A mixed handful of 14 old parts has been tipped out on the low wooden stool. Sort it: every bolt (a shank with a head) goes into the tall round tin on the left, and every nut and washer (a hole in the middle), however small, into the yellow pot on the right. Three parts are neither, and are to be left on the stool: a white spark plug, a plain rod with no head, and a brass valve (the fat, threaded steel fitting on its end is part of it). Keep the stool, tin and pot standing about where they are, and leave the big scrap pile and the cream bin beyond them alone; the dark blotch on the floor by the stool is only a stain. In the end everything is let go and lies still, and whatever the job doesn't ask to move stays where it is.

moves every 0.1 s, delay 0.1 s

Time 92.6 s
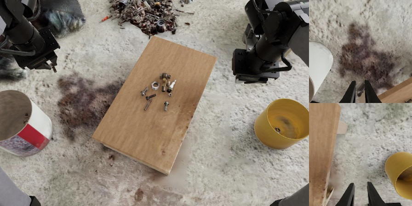C562 R556638333497599514599505491022 L428634344502599516583489555015

R464494502500497501500 L458489487509504503500
R463494500500497501500 L459492484509503504500
R463494499499497501500 L460493482509503504500
R462494498499498501500 L461493481509504505500
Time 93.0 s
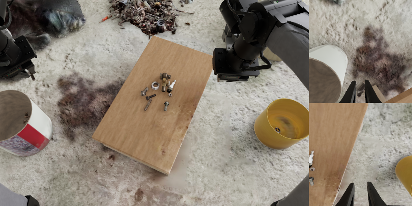C562 R544637334495599514600506498022 L415635337500599517583491555015

R462495496499498501500 L462494481509504505500
R463496494499498501500 L463496479508504505500
R463496493499497501500 L464497477508504506500
R462499493499498501500 L470508481508508506500
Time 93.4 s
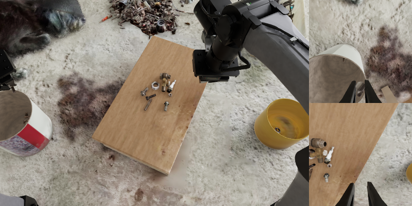C562 R532637332492599514600507504022 L404636328497598517583493555015

R462503493498498500500 L476519486507512507500
R465505493497499500500 L482523493507514507500
R474509497496501499500 L487522502508514507500
R483511498495503498500 L490516507510512506500
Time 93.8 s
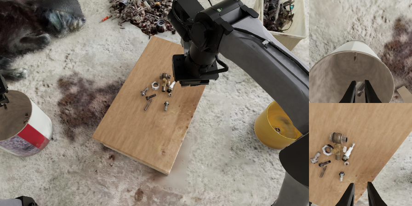C562 R521639331492599512599507509022 L400646321496599514588497547015

R488511499495504497500 L492511510510511506500
R490509498495504497500 L493507510510509505500
R491506497496503498500 L493505509510507505500
R493504496496503498500 L494504507509506504500
